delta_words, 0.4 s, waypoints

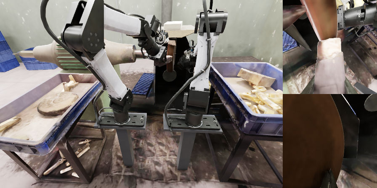R 213 333 860, -57 38 73, 69 70 18, 0. L 95 238 700, 48 72 50, 73 -1 -68, 40. Camera 762, -3 54 84, 100 6 0

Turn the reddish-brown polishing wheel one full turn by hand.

R right 8 up 1 away 3 tipaway 1 ccw 1 L right 5 up 9 away 3 tipaway 2 tipright 1 close 40
